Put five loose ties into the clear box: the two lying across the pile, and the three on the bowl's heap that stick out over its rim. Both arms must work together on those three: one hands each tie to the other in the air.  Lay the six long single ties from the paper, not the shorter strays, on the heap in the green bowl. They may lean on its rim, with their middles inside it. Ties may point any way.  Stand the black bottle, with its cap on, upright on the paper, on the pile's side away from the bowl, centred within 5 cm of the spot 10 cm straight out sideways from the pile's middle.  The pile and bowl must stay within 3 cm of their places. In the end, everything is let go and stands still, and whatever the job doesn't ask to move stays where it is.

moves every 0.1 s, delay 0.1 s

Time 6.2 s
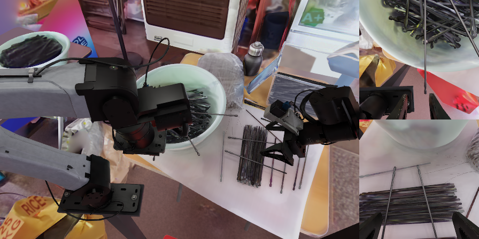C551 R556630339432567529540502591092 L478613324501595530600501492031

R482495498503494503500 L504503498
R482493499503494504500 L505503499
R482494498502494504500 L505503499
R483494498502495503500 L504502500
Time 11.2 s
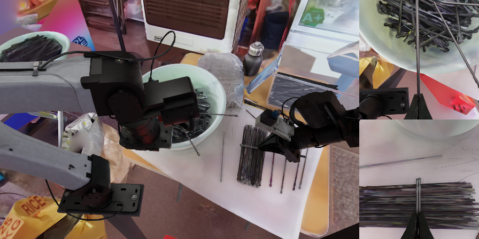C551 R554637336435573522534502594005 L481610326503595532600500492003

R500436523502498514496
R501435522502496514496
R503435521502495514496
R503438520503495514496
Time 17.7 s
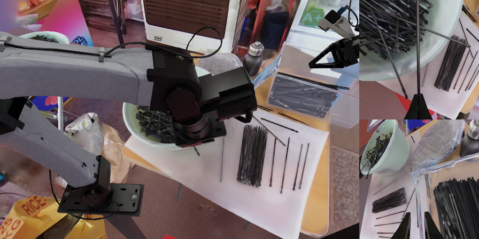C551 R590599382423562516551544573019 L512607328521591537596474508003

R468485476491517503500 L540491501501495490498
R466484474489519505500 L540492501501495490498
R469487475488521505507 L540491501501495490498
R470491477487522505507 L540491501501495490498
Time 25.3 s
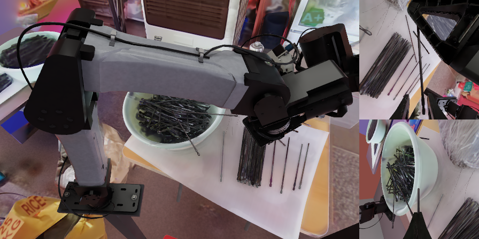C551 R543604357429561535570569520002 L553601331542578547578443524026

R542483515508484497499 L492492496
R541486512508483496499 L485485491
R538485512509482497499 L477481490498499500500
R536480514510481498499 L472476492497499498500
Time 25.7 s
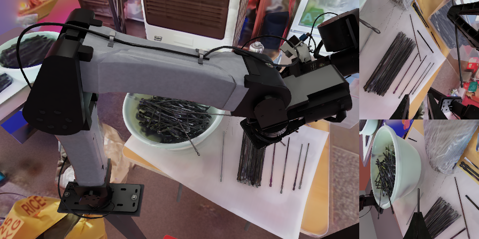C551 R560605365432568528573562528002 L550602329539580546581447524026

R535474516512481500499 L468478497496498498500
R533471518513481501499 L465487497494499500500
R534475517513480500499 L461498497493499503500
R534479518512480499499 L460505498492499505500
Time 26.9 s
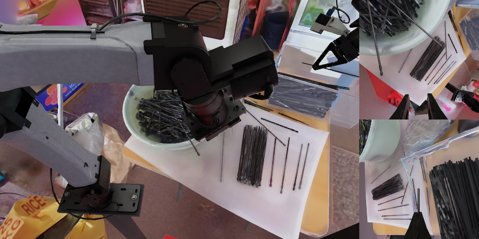C551 R595603383437578503557543570002 L518596325530590531585460535026

R497518516508486497499 L476520499493501505500
R498517512506491497499 L479520498494501505500
R498516510505494498499 L481521499494501505500
R497517510505495499499 L481521499494501504500
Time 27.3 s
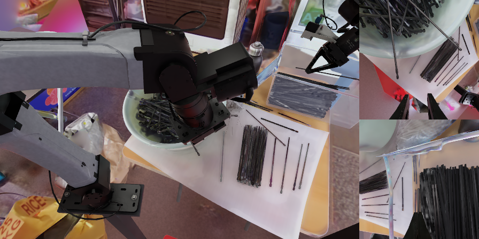C551 R595610388440580499548538579002 L512602325526593525586466537026

R497515508504496499499 L484517500495501503500
R499513504502497499499 L487515500496501502500
R500512501 L490514500497501502500
R500513500 L490514500497501502500
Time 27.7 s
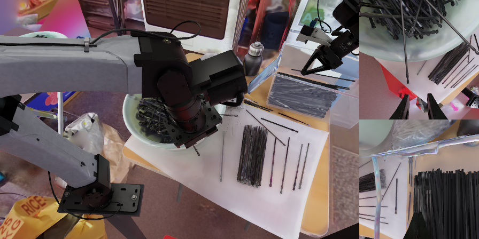C551 R594614390440580500546535582002 L509606325523595521588471538026

R500514499 L490514500497500501500
R501515498 L490514501497500501500
R501516497 L490513501497500502500
R501515497 L490512501497500502500
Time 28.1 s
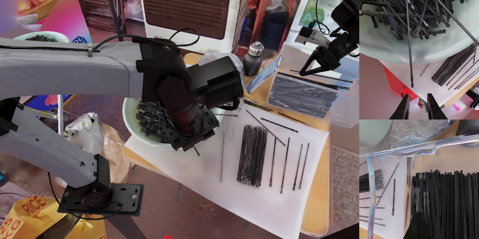C551 R594615391440580501545534583002 L507609325521596519588473539026

R501513497 L491510500
R501511497 L493508500
R501510497 L494506501
R501509497 L494505501
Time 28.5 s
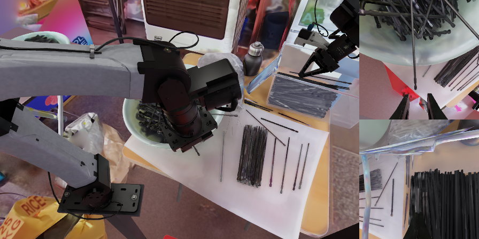C551 R594617391440580500545534582002 L506610325520596518588474539026

R501509497 L494505501
R501508497 L494506501
R501507497 L495504501
R501504499 L497502500
hold
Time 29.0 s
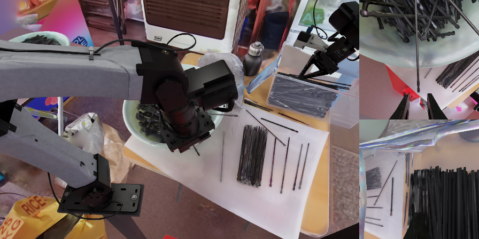C551 R594619390440580499545534582002 L505612325520597517588475539026

hold
hold
hold
R500499500500500500516 L503511503
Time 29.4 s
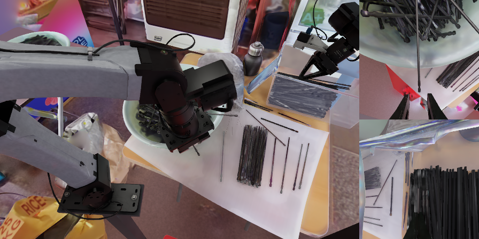C551 R594619390441580499545534582002 L505612325520597517589475539026

R500498500500500500516 L505522506502498500500
R501486500500500500511 L504528506
R502473499 L502530506500499504500
R499464502505496501500 L500522505500499504500
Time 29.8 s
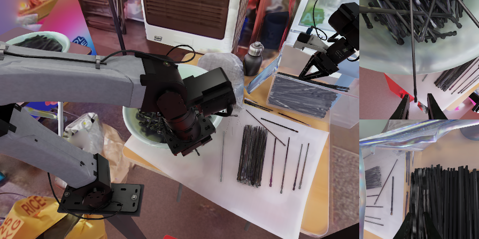C551 R595619389441581497545536582016 L507617326523596518587471539026

R495459507511493502500 L498513503500499504500
R491459506515488502500 L499506501
R487459503516485503500 L499505501
R484459502518482503500 L499505501501500503475
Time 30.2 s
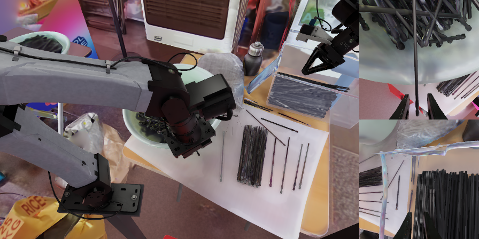C551 R594611389441581496539532586016 L507620327522596518587473540026

R483460501519481503500 L499505501501500503475
R482462500519481504500 L500504501501500502493
R482464498519481504500 L500503501
R481467494518481504500 L499503501
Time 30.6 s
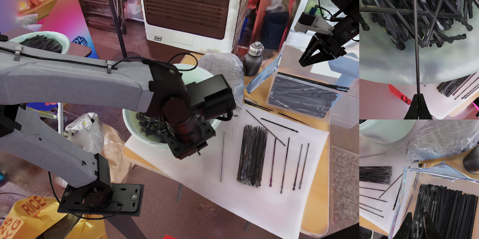C551 R588603389440580498521518596016 L507621327522596518587473540003

R480467491518481504500 L499503501
R479469486518481504500 L500488501
R479468484518482504500 L500473500
R486468487515487504500 L503471501
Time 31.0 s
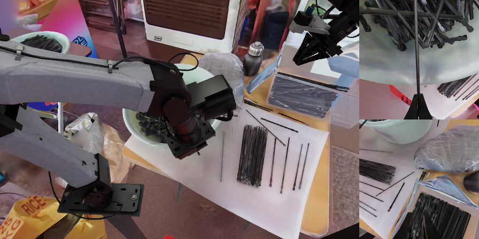C551 R582600386440580496501506600016 L506620327518597517588476540003

R490469488516487505500 L514463504502502494498
R492472488517486505500 L516461504502504494498
R490476483518483504505 L522462504502511492498
R487479479518481504505 L526467504502518490498
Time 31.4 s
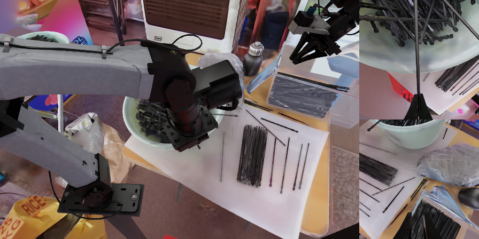C551 R577596383438579497487493599017 L508612327519597518589475538003

R487480478519481504505 L528473503501523490498
R489481478519481504500 L532475502501526489498
R489482476518481504500 L535475501501528488498
R489482476518481504500 L535475500501529488498
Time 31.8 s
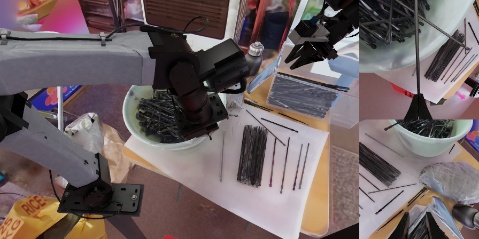C551 R572596377437577496467478592023 L515606329530594514592467520003

R488484475518481504505 L534476499501529488498
R488485474518482504505 L534477498501529487498
R489486473518482504505 L533479498501530487498
R489487472518482504500 L532480498501530487498
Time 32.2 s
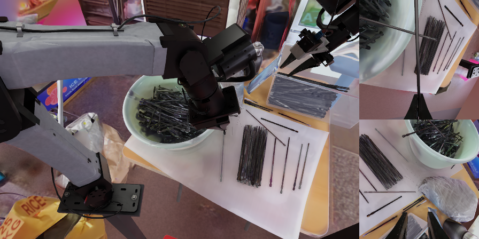C551 R567596369435576495451464579028 L524603331541591506591459496003

R490487474517483503500 L532482498501528487498
R492487478516485503500 L531483497501525487498
R494487482514488503500 L528483497501522488498
R498487488510492503500 L520483497501516490498
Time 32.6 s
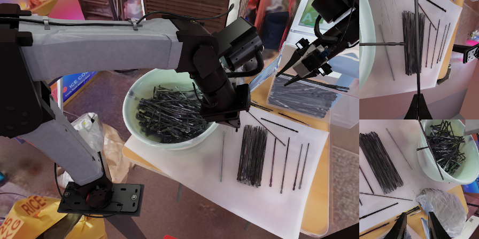C551 R563596362435576493438453563030 L533603331548587496584452474003

R499487490509494502505 L518484497501513491498
R499487491508495503505 L517485498500511491498
R498486490508495503500 L517486500500511491498
R499486490507495503500 L516487500500510492498
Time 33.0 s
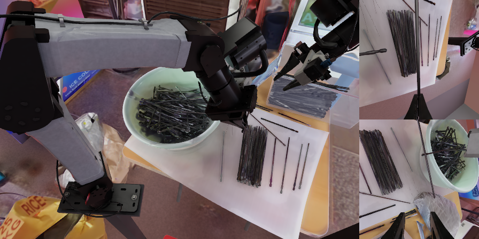C551 R561597359435576493434449555034 L536604331551585490578449465003

R499485490507495503500 L517486500500510492498
R499486490508495503500 L517485500500510491498
R499486491507496503500 L515485500500509491498
R500486494506497502500 L512484499500506492498
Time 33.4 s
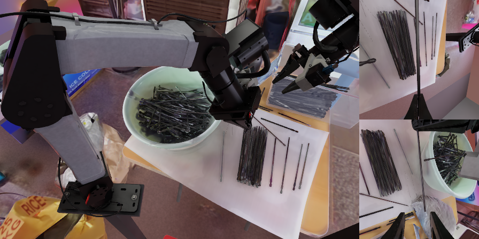C551 R560597357435576493432446549034 L539605331552584486574447459003

R502485496504499502500 L510483499500504493498
R502485498504500502500 L509483499500503494498
R502485497503500503500 L509483499500503495498
R502485497503500503500 L509483500500502495498
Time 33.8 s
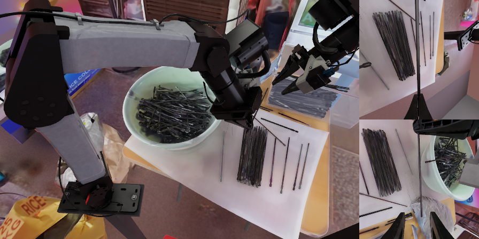C551 R560597356435576493431445546034 L540604331553583484572446457003

R502487497502500502500 L506487499500502496498
R501492498 L502494499
R500498499 L500497499
L500497500
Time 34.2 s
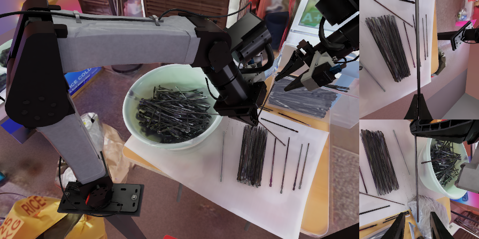C551 R560594356433574495432442545034 L542601331556581483569443455003

hold
hold
hold
hold
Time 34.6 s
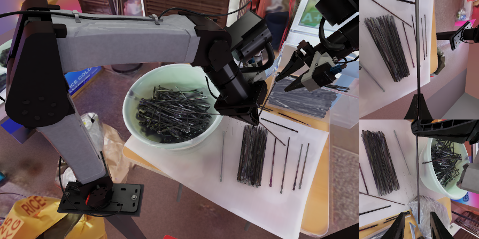C551 R560594355434575495432443545034 L542601331556581483569443455003

hold
hold
hold
R499498501
R499498501
R499499501
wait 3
R494506499501500500500
R489511498501499500500
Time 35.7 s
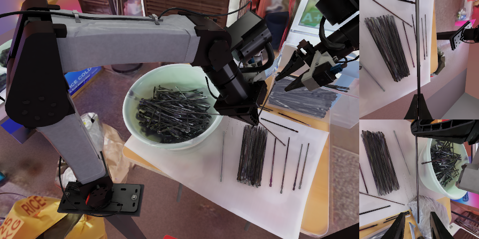C551 R560593355433574495432442545034 L542601331556581483569443455003

R488515498501499499500
R493520498499500497500
R496524499497502496500
R497527500496502495500
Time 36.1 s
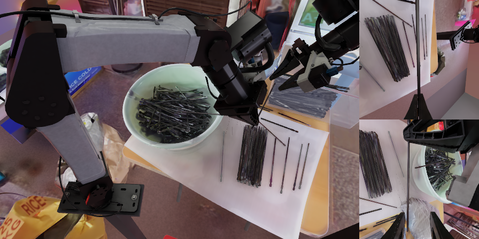C551 R556592355431572496432438539034 L542601331556581483569443455003

R498528499496503495500
R497528500496503495500
R498527499495503495500
R498527500495502495500
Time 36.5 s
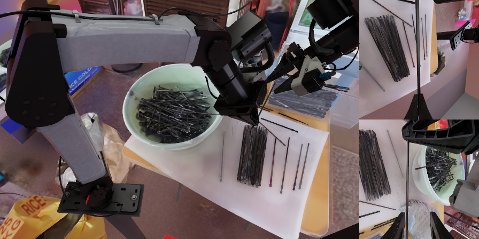C551 R554594354431573497432438539034 L542601331556581483569443455003

R500525500496502496500
R501523500496502496500
R502520499496502496500
R503519499496502496500
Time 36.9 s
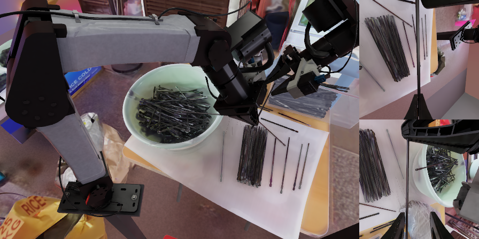C551 R553596355432573496432438539034 L542601331556581483569443455003

R503519499496502496500
R503519499496502496500
R502516500497502496500
R501510500498502498466
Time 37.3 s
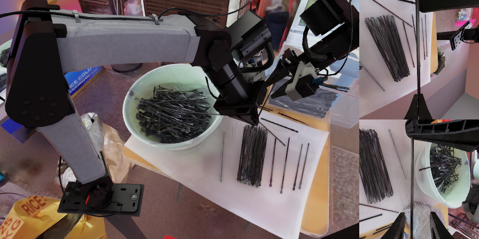C551 R553599354433574495431441541034 L542601331556581483569443455003

R501504500499501499466
R501501500500500500489
hold
hold
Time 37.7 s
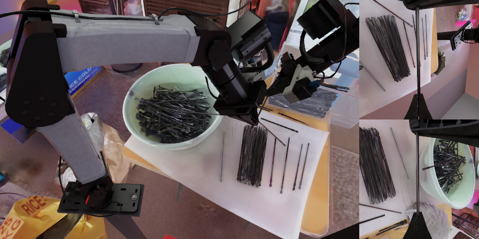C551 R553601354434575495431442543002 L542601331556581483569443455003

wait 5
L500499500500500500524
L499498500500500500524
L494493503500500500515
L488488506
R511496505497507499499 L487487508502503500500
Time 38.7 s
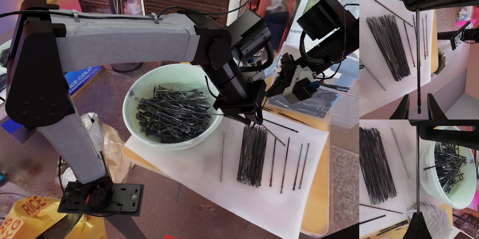C551 R553601354434575495430442543002 L541601331556581483569443455026

R524493510494514498499 L489487507504507498500
R534491514491521497499 L493491504506513499500
R541485519491525497499 L494495502506516500500
R542482520491526498499 L496498503508519500500
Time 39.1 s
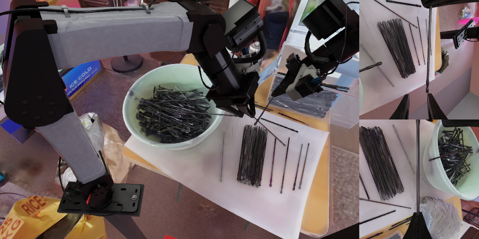C551 R560602356437577497434448555002 L537597335554583484568446450026

R542484519491526497499 L497504504508520502500
R542487518490527497499 L498510504508521503500
R541489518491527497499 L499513505508522504500
R541489519491527497499 L498514506508522504500
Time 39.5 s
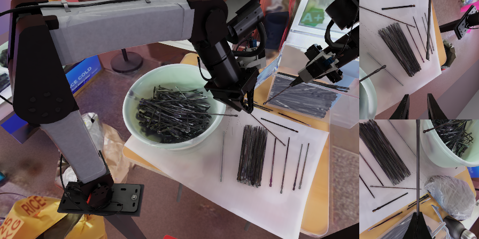C551 R573600363440580504449458575002 L535595336550585483558452434026

R542489518491527497499 L498514507509522504500
R542489519491527497499 L497514508509521504500
R541487520492527497499 L497515509510521504500
R540484521493526497499 L496516510510521504500
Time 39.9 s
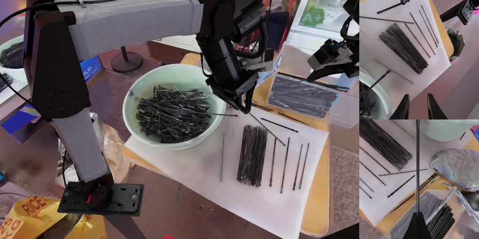C551 R586601367447585508470473591002 L534596338544588481544460419026

R539482523495526498499 L496517511510521505500
R537485523495526497499 L496517511510521505500
R535489521493526497499 L496517511510521505500
R531492520493526496499 L495516510510521505500
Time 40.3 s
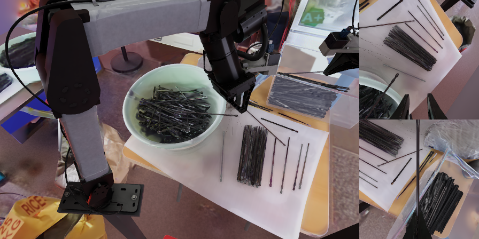C551 R598599372453587512491481598002 L534598340539590482529469410026

R530497520492527496499 L495516511510521506500
R530502519492525496499 L495517511510520506500
R531504519492524496499 L495517511510520506500
R526514516492524496499 L494518511509520506500
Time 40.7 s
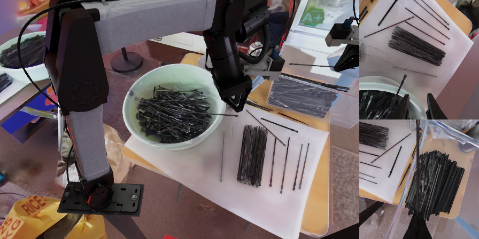C551 R608600376460591514517492598002 L532600343532593485509481402026

R519520514492524496499 L495517510509520506500
R512518510494519497499 L496515508506515505500
R509522504494515497499 L496515507505513506500
R508522503496511497499 L496514506504512505500
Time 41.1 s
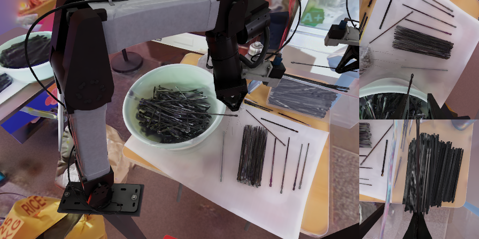C551 R612605380466593515535497594002 L531602346528595489492491401026

R506522502496509498499 L496514506504511505500
R505519502497507498499 L496514505503509505500
R504513502497506498499 L497513503501507505500
R504511501498504498499 L497514503501506505500
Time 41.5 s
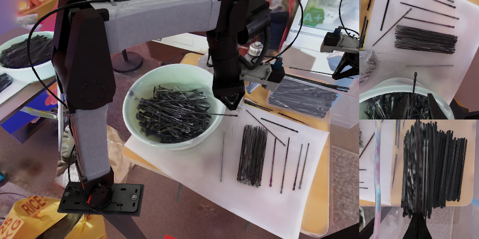C551 R613610380468594515542500591002 L531602347526596492482496402026

R503511502499503499499 L497514503501507505500
R503512501 L497514504501507505500
R503512501 L497514504502507505500
R503511502 L497514504502507505500
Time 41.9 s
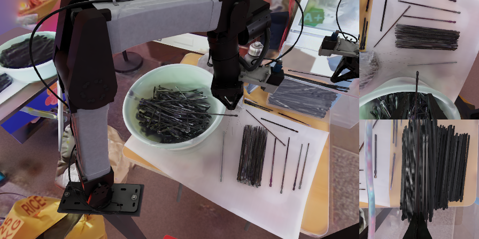C551 R613613380469594515543500590002 L530603348524597493476499403026

R503509502 L497513503501506505500
R503507502 L498513501500504504500
R503505501 L498513501499503504500
R503504502 L498512500498502504500
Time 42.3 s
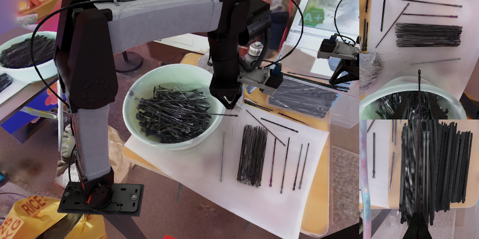C551 R613615380469594515543500590002 L530604349523597495471502404026

R503503502 L499512500498501504500
R503503502 L499512500498500504500
R503503502 L499510500498500503500
R502502502 L498506499
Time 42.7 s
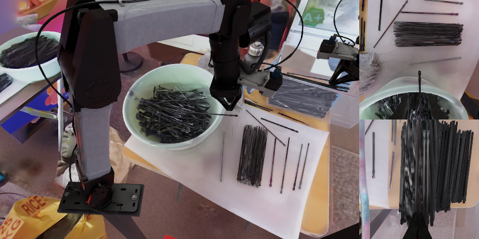C551 R613616380469594515544500590002 L530606349521598494470501405026

R502501501 L498503499
L498502499
L498502499
L499502499
